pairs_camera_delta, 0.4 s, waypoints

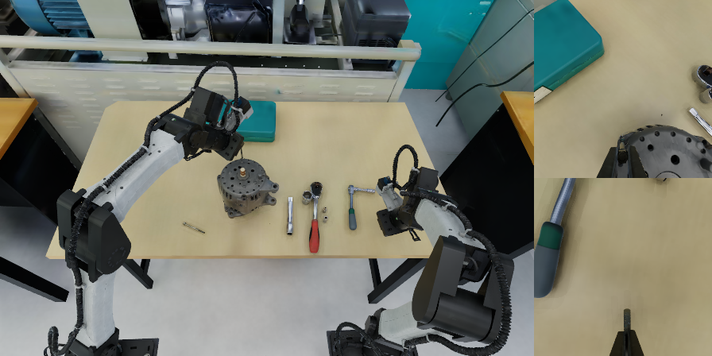R 337 128 876, -2 29 96, 97 -24 10, 3. L -76 -93 842, 44 1 90, 75 55 -37, 8. Camera 844, 2 -57 -82

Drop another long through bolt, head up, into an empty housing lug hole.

R: grip=-3 | L: position x=+1 y=+4 z=+11 rotation rx=-0.6 ry=-0.5 rz=+0.3 grip=-8
